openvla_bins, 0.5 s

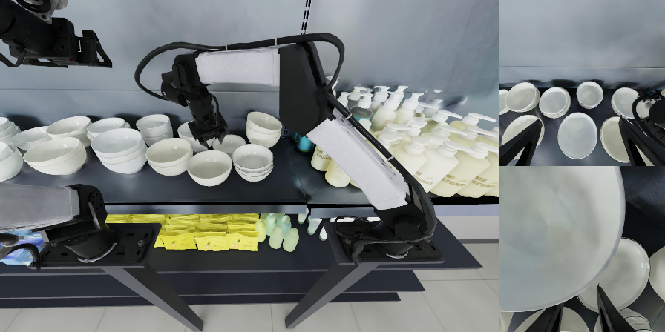R -117 -75 577, 5 50 86, 89 -42 19, 38. L -364 -229 386, -4 -11 99, 100 -1 4, 92. Camera 389, 2 -75 -66

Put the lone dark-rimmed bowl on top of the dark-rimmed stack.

130 139 142 122 125 123 105 128 128 128 128 128 128 255
